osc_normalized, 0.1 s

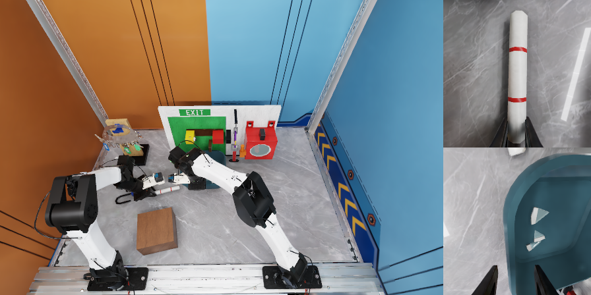R 346 30 88, 27 -6 -96, 96 1 27, 40. L 337 249 15, 14 -45 -88, -96 -28 -1, 18. Camera -123 -69 888, 64 0 -77, -1 -100 -1

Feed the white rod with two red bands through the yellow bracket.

[0.004, 0.003, 0.023, 0.045, -0.038, -0.063, 0.16, -0.001, 0.040, 0.076, 0.003, -0.017, -0.004, 1.00]
